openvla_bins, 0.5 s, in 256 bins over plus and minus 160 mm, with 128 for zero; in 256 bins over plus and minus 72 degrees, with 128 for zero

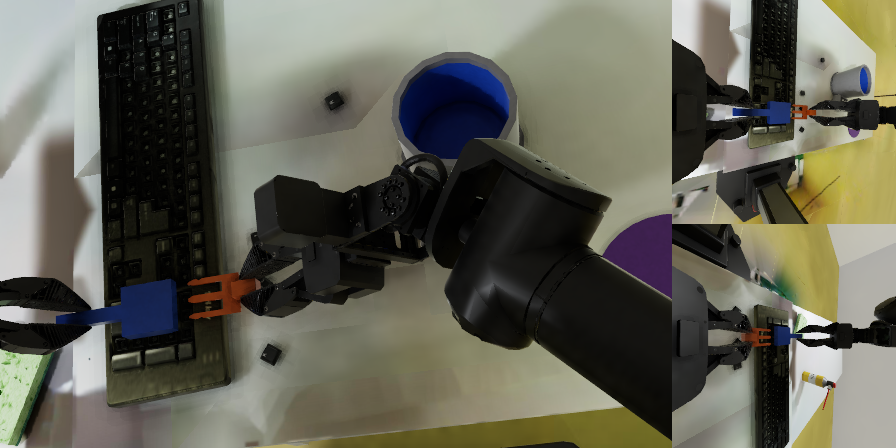R -87 64 852, -66 30 69, -10 -94 32, 16. L -266 98 883, 77 13 62, 11 94 -33, 15. Camera 849, -22 -29 -93

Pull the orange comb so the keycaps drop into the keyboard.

127 128 127 128 128 128 0 127 128 127 128 128 128 0
